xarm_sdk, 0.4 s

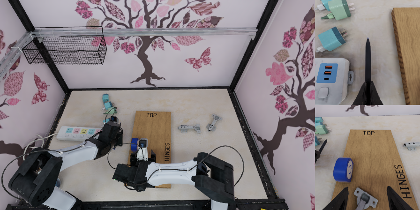R 227 7 117, 87 -5 -50, -6 -100 0, 61. L 356 166 53, 68 -5 -73, -8 -100 0, 8. Camera -118 -52 883, 63 0 -77, -2 -100 -1
right.set_servo_cartesian([226.9, 7.1, 117.3, 179.7, -60.1, -3.3])
right.set_gripper_position(550)
left.set_servo_cartesian([356.3, 166.1, 53.2, -179.9, -43.1, -4.5])
left.set_gripper_position(73)

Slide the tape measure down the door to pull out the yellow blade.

right.set_servo_cartesian([211.4, 77.3, 103.7, 178.3, -60.9, -4.7])
right.set_gripper_position(559)
left.set_servo_cartesian([366.8, 155.8, 88.0, -187.3, -38.7, 1.9])
left.set_gripper_position(0)
